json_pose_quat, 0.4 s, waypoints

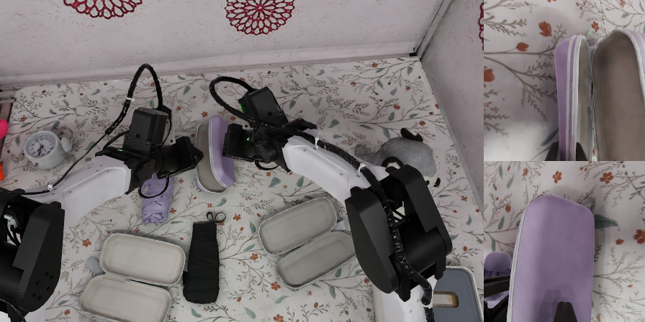R 465 -45 85, 43 45 -79, -1 -87 -50, 0. L 468 37 50, 42 -53 -74, -3 -82 57, 13. Camera 21 -40 833, 48 -3 -88, -8 -100 -1
{"right": {"position": [0.465, -0.045, 0.085], "rotation": [0.251, -0.943, 0.061, -0.210], "gripper": 0.000}, "left": {"position": [0.468, 0.037, 0.050], "rotation": [0.296, 0.931, 0.052, 0.208], "gripper": 0.013}}

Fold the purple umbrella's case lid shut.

{"right": {"position": [0.465, -0.045, 0.094], "rotation": [0.246, -0.943, 0.058, -0.218]}, "left": {"position": [0.464, 0.037, 0.047], "rotation": [0.295, 0.932, 0.053, 0.204], "gripper": 0.023}}
